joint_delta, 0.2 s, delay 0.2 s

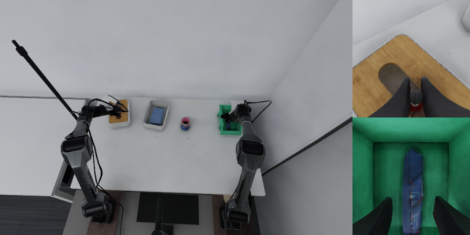R joints -7 129 -102 5 47 -11, 518 -350 46, 34 0 -94, 0 -100 0, 41. L joints 16 125 -90 -62 42 87, 542 329 83, 63 -40 -66, -51 -86 3, 11. Camera -87 -33 1006, 53 1 -85, 4 -100 2

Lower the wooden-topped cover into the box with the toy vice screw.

R503496495518493496501 L500500500500500500489
